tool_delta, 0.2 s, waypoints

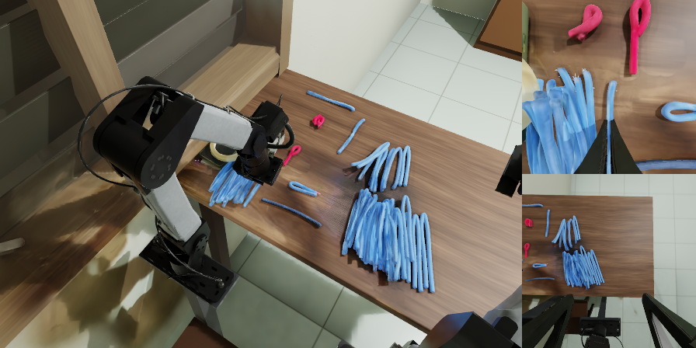R 398 427 292, 24 88 41, 85 1 -52, 92. L 7 720 554, 15 94 31, 89 1 -46, 5. Camera 734, 0 79 62, 100 0 0

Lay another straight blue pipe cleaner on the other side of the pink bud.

R500500500500500500500 L500500500500500500495
